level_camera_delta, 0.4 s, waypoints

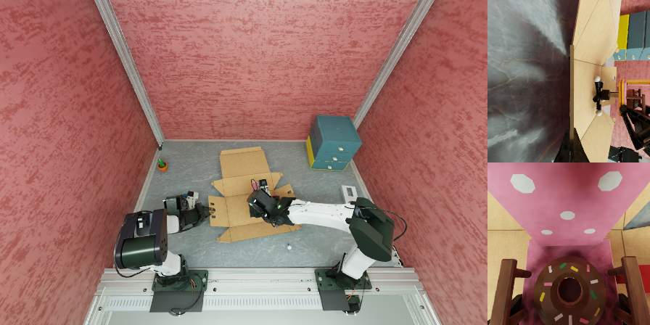R 93 784 412, -12 77 63, 98 -1 19, 80. L -127 825 394, 75 46 47, 47 -88 11, 2. Camera 869, 1 77 64, 100 -2 0

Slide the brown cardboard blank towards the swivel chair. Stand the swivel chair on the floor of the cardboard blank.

R496487509508503503490 L498501504502499501498
